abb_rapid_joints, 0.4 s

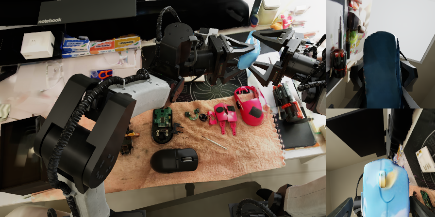R joints -23 93 38 34 -74 84, 372 -191 167, 61 78 -10, -26 7 -96, 80. L joints -33 113 61 41 50 -97, 350 -169 172, 12 -99 -11, 26 -8 96, 48. Camera 5 12 692, 41 4 -91, -7 -100 -7
T_ROB_R: MoveAbsJ [-23.1,93.1,37.8,33.6,-73.8,83.7], vmax, fine, tool0;
T_ROB_R: g_MoveTo 80.1;
T_ROB_L: MoveAbsJ [-33.1,112.6,60.9,41.5,50.0,-96.8], vmax, fine, tool0;
T_ROB_L: g_MoveTo 48.2;

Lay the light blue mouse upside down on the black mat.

T_ROB_R: MoveAbsJ [-33.2,85.3,35.3,17.6,-78.0,73.2], vmax, fine, tool0;
T_ROB_R: g_MoveTo 80.2;
T_ROB_L: MoveAbsJ [-31.8,105.6,62.7,19.9,46.2,-83.7], vmax, fine, tool0;
T_ROB_L: g_MoveTo 44.0;
